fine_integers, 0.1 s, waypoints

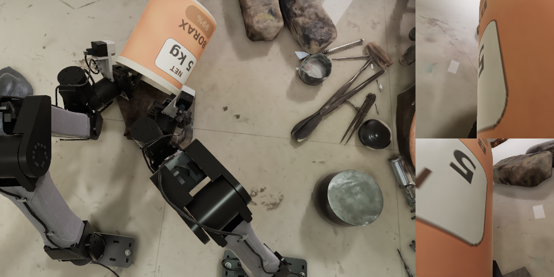R 417 50 79, 98 -18 -11, -21 -88 -42, 6. L 468 165 75, 77 -60 -19, -46 -75 48, 7. Camera 111 -59 749, 26 3 -97, 12 -99 0
41678,5048,7866,-21116,6819,-19733,576,46786,16476,7459,19950,-1501,13681,696

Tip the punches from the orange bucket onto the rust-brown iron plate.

41420,5210,7717,-20418,6399,-20108,0,46421,16923,7740,19112,-1638,15186,0
